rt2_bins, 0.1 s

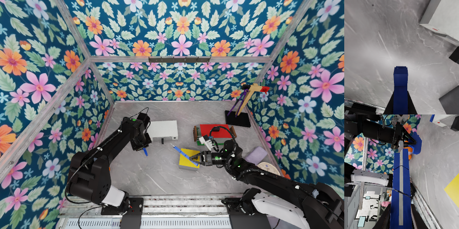R 180 -36 186, 7 98 -17, 29 -18 -94, 26. L 272 228 111, 3 -1 -100, 44 -90 3, 13. Camera -44 63 804, 63 0 -77, 0 -100 0

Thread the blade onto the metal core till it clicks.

0 128 128 128 128 128 128 255 129 126 130 129 127 114 255
